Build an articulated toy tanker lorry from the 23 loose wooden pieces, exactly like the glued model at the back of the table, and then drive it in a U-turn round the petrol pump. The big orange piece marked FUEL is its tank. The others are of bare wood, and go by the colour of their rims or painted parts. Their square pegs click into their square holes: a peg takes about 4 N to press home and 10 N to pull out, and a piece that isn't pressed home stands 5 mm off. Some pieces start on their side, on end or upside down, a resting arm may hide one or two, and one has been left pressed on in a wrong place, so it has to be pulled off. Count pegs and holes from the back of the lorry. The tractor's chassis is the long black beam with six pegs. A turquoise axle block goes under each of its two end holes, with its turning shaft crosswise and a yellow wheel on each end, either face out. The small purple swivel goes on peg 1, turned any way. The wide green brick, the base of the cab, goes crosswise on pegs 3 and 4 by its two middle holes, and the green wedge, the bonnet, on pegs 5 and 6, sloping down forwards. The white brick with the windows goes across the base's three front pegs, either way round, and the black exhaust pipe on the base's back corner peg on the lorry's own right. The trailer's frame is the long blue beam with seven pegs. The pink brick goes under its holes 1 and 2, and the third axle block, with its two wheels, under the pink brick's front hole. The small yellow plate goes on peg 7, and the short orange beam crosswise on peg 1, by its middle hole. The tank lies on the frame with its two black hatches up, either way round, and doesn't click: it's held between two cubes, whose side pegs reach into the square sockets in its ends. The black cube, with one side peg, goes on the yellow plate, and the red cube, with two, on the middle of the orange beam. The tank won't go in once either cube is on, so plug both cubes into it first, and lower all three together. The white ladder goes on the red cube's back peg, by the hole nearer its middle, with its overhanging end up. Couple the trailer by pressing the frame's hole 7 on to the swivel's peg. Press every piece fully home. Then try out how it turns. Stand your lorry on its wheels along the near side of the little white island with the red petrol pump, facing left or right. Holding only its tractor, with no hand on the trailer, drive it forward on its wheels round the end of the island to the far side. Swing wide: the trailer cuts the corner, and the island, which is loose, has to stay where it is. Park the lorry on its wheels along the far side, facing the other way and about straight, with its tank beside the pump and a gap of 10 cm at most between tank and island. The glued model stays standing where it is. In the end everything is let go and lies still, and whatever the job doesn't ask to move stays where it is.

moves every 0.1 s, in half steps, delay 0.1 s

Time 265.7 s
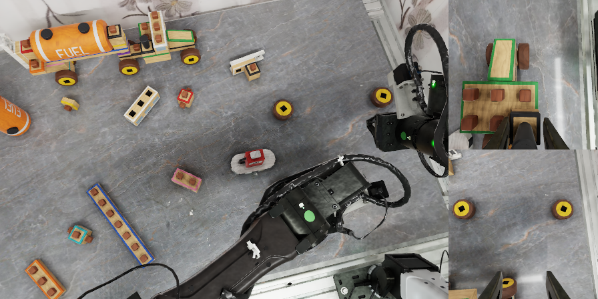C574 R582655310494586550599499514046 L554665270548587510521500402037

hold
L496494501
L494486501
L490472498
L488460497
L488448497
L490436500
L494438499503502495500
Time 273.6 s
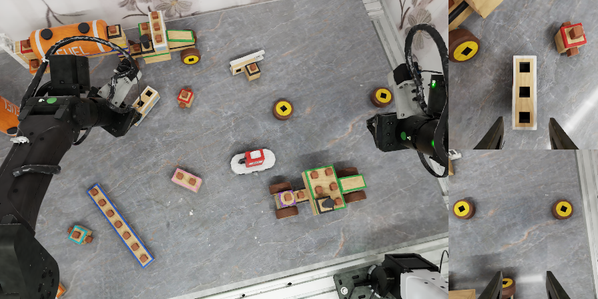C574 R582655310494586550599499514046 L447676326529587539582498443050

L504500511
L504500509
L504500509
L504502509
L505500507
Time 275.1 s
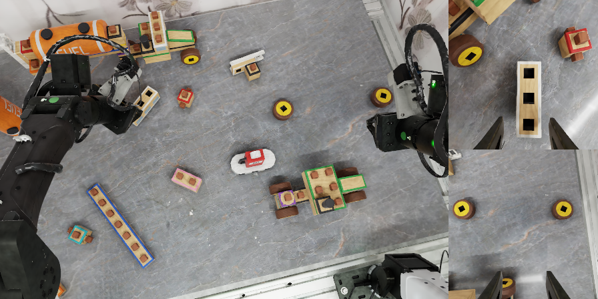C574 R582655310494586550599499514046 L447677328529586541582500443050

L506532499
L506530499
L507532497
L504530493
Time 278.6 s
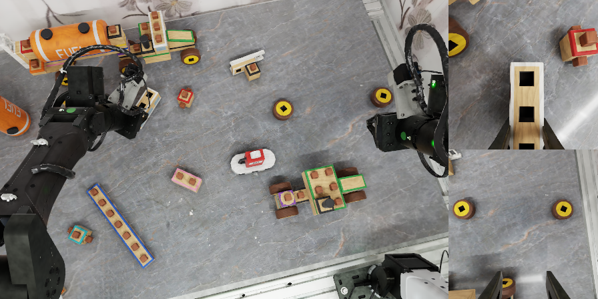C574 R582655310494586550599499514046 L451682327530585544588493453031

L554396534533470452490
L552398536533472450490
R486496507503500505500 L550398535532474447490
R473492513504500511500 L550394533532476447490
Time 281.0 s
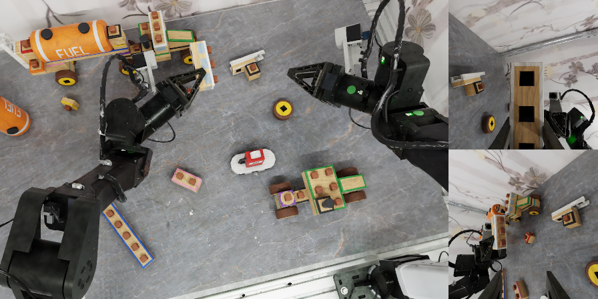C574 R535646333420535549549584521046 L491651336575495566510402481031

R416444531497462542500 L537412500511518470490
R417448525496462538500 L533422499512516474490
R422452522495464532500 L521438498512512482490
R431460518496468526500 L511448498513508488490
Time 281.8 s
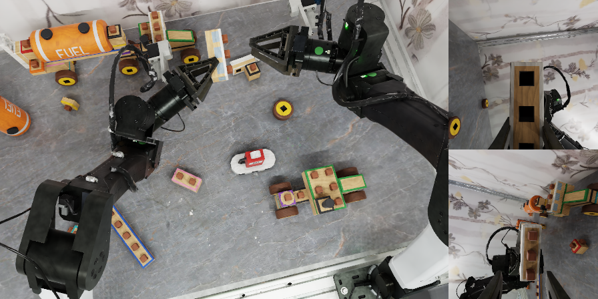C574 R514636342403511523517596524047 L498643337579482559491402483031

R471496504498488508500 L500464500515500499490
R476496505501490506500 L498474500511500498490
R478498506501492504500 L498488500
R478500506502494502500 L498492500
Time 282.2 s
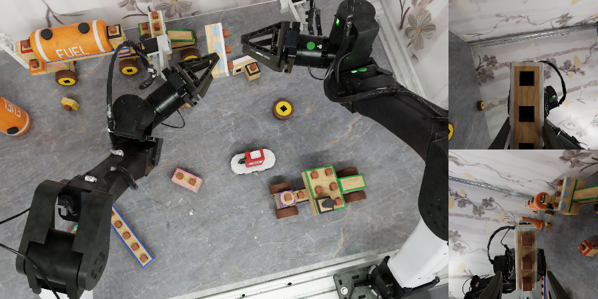C574 R510636343402509519513597523046 L498639337579478557489403478031

R477500503503496503500 L498496500
R477504503
R485506505
R490506508
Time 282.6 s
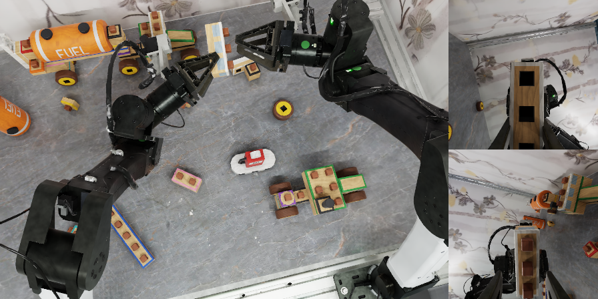C574 R508635342402508516512597523046 L498638336579477557489403477031

R496504511
R496502511
R496502511
R496504509
R496504507
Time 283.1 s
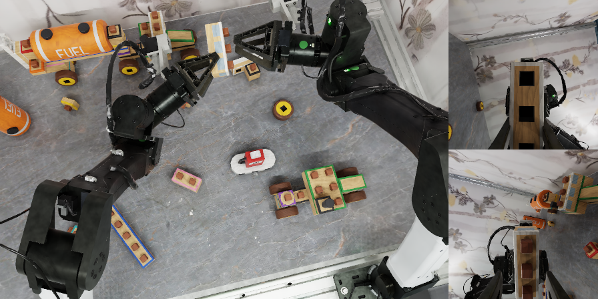C574 R507635342402508516511597523046 L498638336579477557489403477031

R497502503
hold
hold
hold
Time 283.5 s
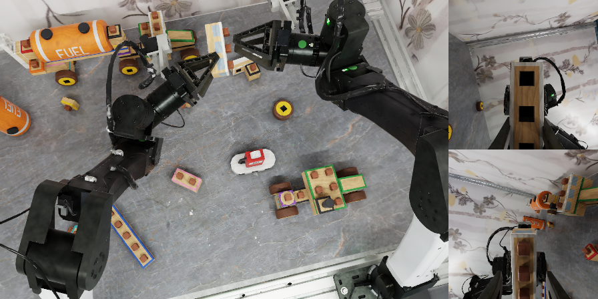C574 R507636343402507516511596524046 L498638336579477557489403477031

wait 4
R489502502
R479502504498498500500
R470504506
R471508504
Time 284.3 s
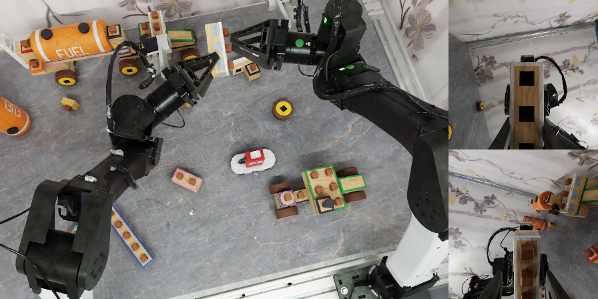C574 R505635343401506515510596525046 L498638336579477557489403477031

R476510505496500501500
R482512506
R484508507
R486504507
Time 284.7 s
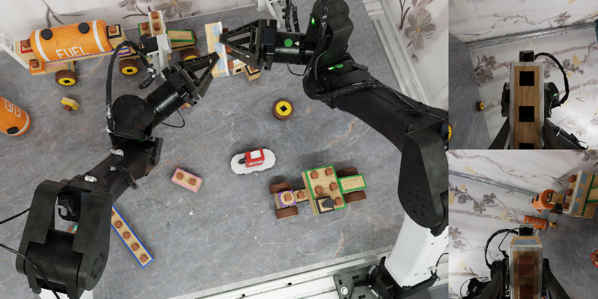C574 R500636344401506514510597524046 L498638336579477557489403477031

R485500505
R485500505
R491502504
R497504505
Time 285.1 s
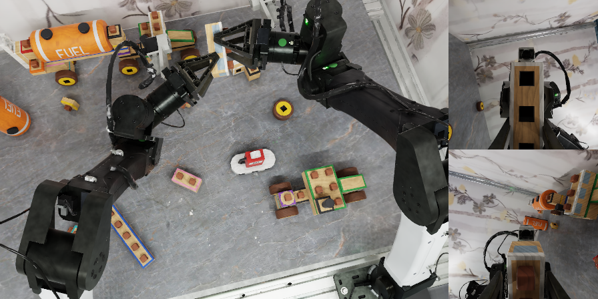C574 R498636344401506514509597524046 L498638336579477557489403477031

R501502504
R501502504
R501502504
R501502504
R501502504
R502502502
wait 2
R502502500500500500460
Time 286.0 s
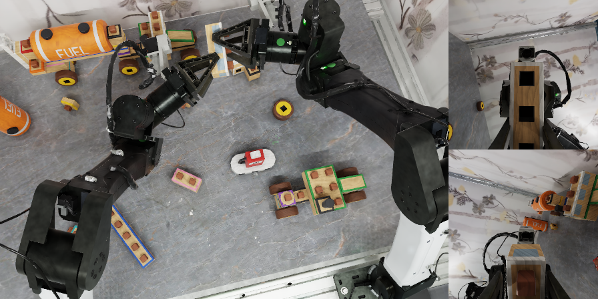C574 R497636344401506515510597524046 L498638336579478557489403477031

R502502500500500500460
R502500500500500502470
R502500500500500500470
R502500500500500500470
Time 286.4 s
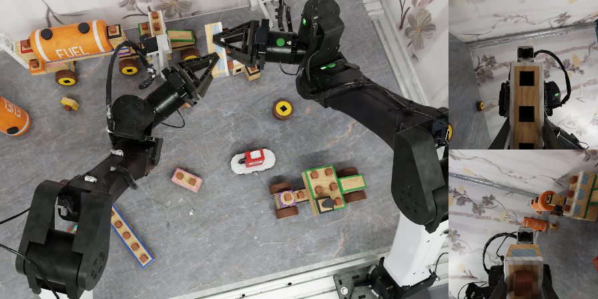C574 R497637344401506515510597524031 L498638336579478557489403477031

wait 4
L500498500500500500514
L500498500500500500513
L502498500500500500511
hold
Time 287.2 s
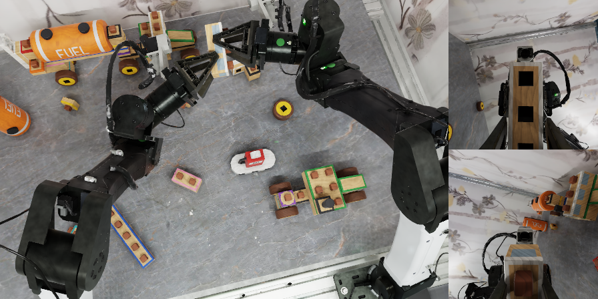C574 R497637344401506515510597524031 L498638336579478557489403477042

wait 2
L493504496
L486506491
L479510483
L475506482
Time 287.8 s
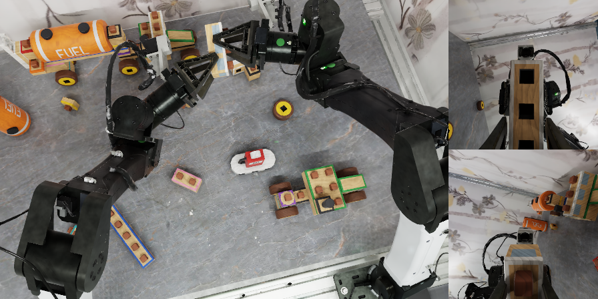C574 R497637344401506515510597524031 L498639336579479557490403478042

L470500485
L472494488
L474492488
L478494487
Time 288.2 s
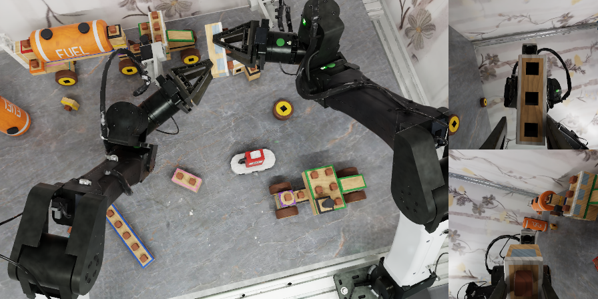C574 R497637344401506515510597524031 L495641333579480557490403479042

L478494487
L478494487
L482494490
L485492493
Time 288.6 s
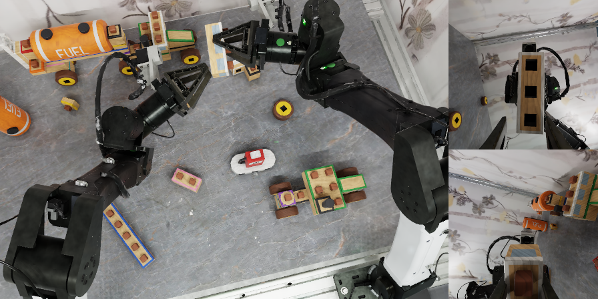C574 R497637344401506515510597524031 L493641332579480557490403479042

L491492496
L490492498
L490492498
L490494498
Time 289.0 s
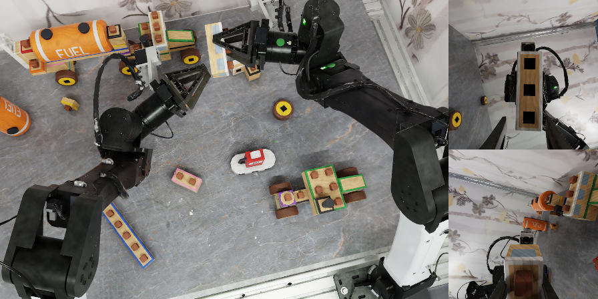C574 R497637344401506515510597524031 L493641331580479557490403478042

L492494498
L494496499
hold
hold
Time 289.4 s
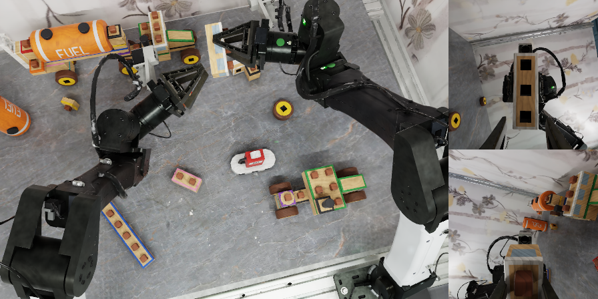C574 R497637344401506515510597524031 L491640331579478557489403477042

hold
hold
R508492490500504498490 L487506493500496502500
R519484479499508494490 L473508482499492504500
R535476462497514487490 L453512470500484510500
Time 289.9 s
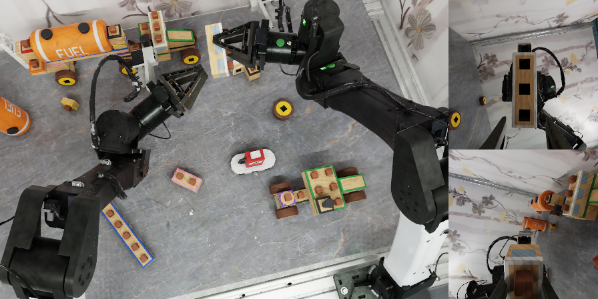C574 R498638344401507515511597522031 L491641330579478557490403478042

R547456453499518484490 L441508463503478515500
R554450448505522477490 L431506459506470522500
R556462447505526468490 L427508460504466528500
R544486465502522474490 L448512476503472523500
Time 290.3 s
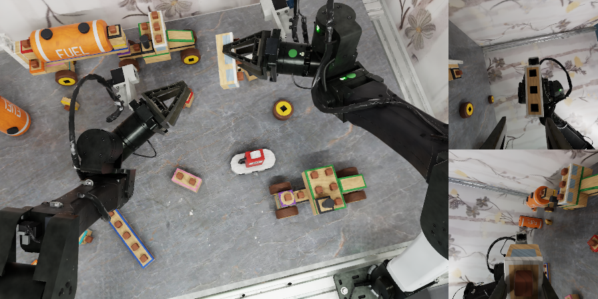C574 R503633336404516522520596519031 L481641322575484565498402478042

R544508467495522466490 L447522480498470526500
R546522465492522459490 L443534480493466531500
R553524454492522451490 L433542469488462536500
R558516447495520448490 L429536470489460541500
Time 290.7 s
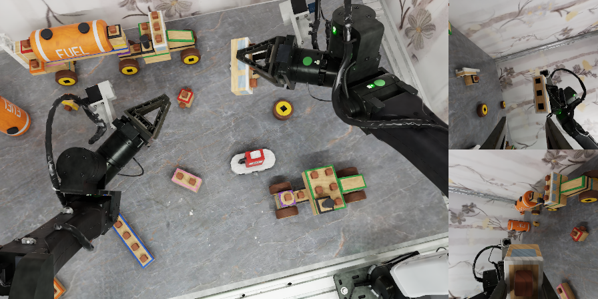C574 R511631331411531533537591515031 L473641315566491574513403477042

R555512446495514446490 L430538473486460544500
R550516447496512444490 L432548473482462545500
R546512448496508444490 L430556473477464548500
R548510447496504442490 L431562471473466549500
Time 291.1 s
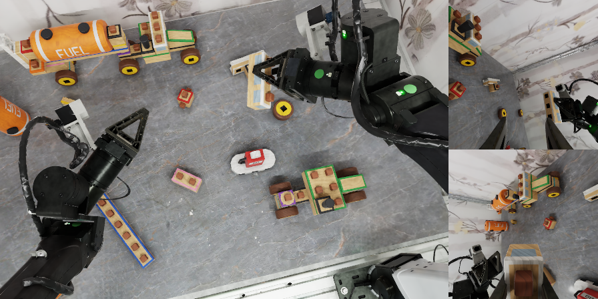C574 R519633325424553538560580509031 L463639308553502585534408482042

R550506447498502442490 L431564469469468551500
R552506448498500442490 L431566467467470550500
R553508444496496442490 L432570463462474551500
R555508444496494442490 L431574461458476550500
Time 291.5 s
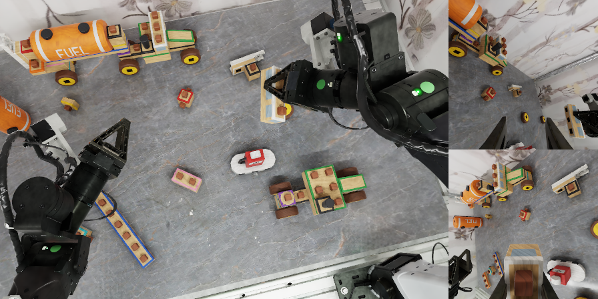C574 R525634318442572538579561507031 L454639303537517591554416494042

R555506444496492444490 L432574457457478550500
R557512443494490443490 L432568457457482550500
R560514441494488443490 L432556457457484550500
R560516441492486443490 L432544457457488550500
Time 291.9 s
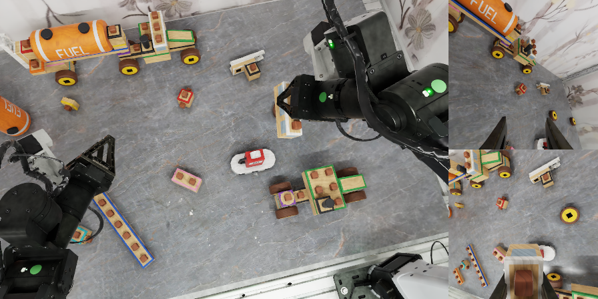C574 R531635311460585534592539509031 L444645296521537590571430512042

R562520440492484443490 L432538455455492550500
R564520438492484443490 L431538448453494549500
R572528434492486449490 L434542447453496545500
R577530429493488458490 L438540446454500541500
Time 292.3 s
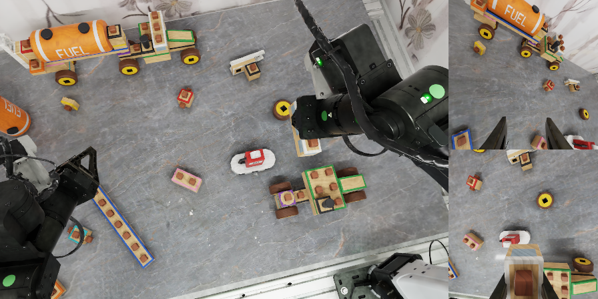C574 R538638303480594528597516516031 L434647290507554584582450526042

R574528432495490466490 L449536452458502534500
R570530433497492477490 L450530455459504530500
R565534436499494485490 L450526455461504528500
R558538441500496492490 L450526455462504527500
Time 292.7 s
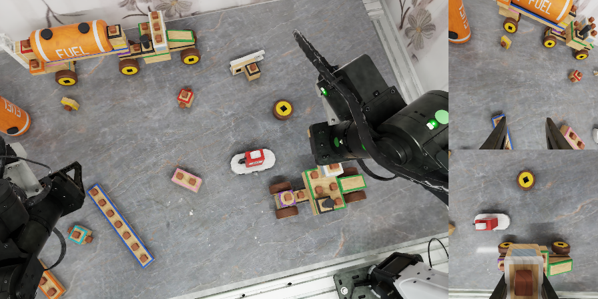C574 R548643294493597525598502520031 L426650284497567574589467533042

R551544452 L445528449460506526500
R542546464 L446528447458508524500
R532542474 L452526455463508521500
R521536486 L462528459464510517500
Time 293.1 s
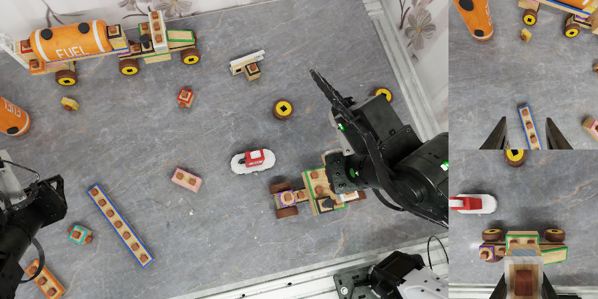C574 R556650284494597523598501522031 L417650278489575565592482536042

R511530494 L467526462466510513500
R511528496 L468524467471510512500
R509524496 L473520472473508511500
R507514497 L484518480478508506500
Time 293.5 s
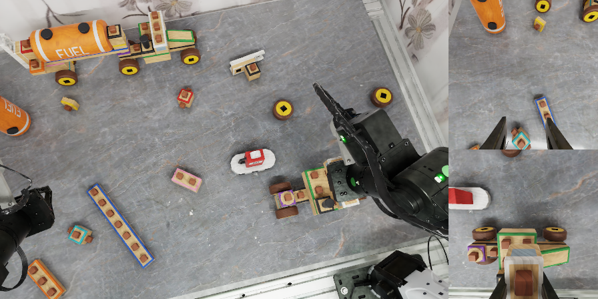C574 R558656283494597524598500522031 L412652273486581558593491535042

R504510499 L487514483481506504500
R504510499 L485512484483504504500
R507512497 L485512483483504504500
R507514497 L483512484483504503500
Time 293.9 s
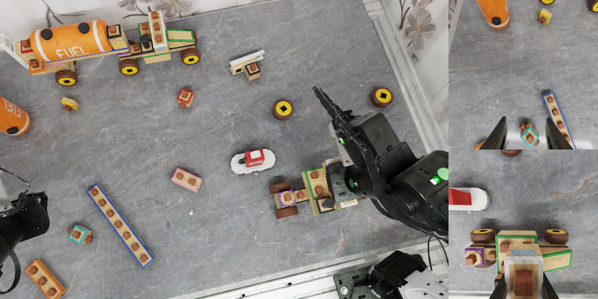C574 R558658283494597525598501522031 L410653271485583554594495533042

R507514495 L483512484483504503500
R507510497 L486512487483504503500
R507506497 L492512490485504501500
R507502497 L495512493488502499500
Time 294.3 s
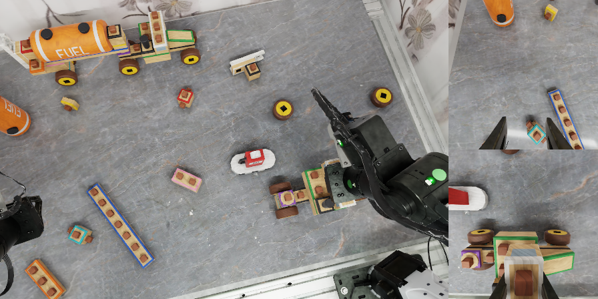C574 R558660283494597525598501522031 L407653269484584552595498533042

R507502495 L497510493488502499500
R508502493 L499510496488502499500
R507502495 L499510496488502499500
R505502495 L499510496488502499500
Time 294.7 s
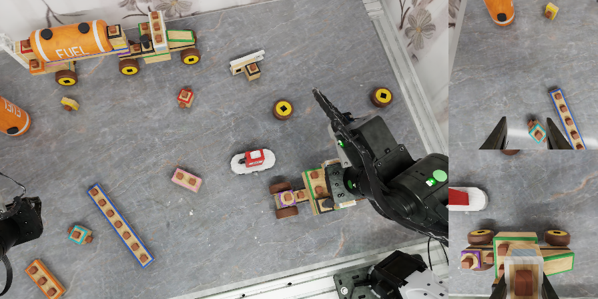C574 R558660283494597525598501522031 L407654269484584551595499532042

R505502497 L499508496490500500500
R505502497 L501506496494500499500
L501504496
hold
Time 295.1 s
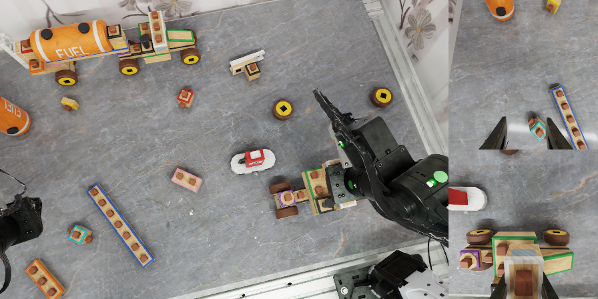C574 R558660283494597525598500522031 L407655269484586548595499532042

hold
hold
hold
hold
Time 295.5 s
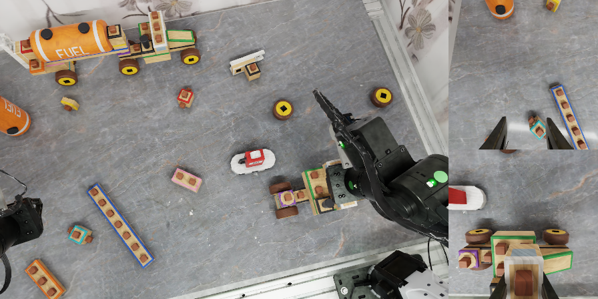C574 R559660283494597525598500522031 L407655268485587548595499532042

hold
R500506500502502500490
R500512500503502503490
R498512502503502505490
R494508507507504508490
R491502512507504508490
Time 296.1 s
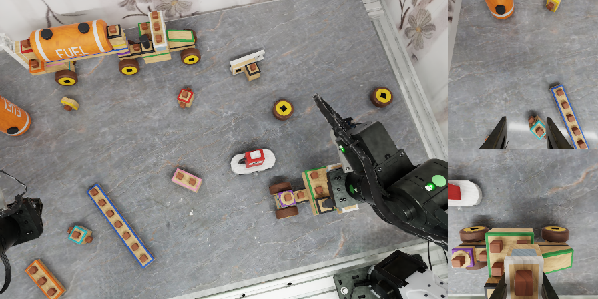C574 R560662281495597525598499522031 L407655268485587548595499532042

R490500510505502507490
R490496510505502505490
R490498510503502505490
R490498508
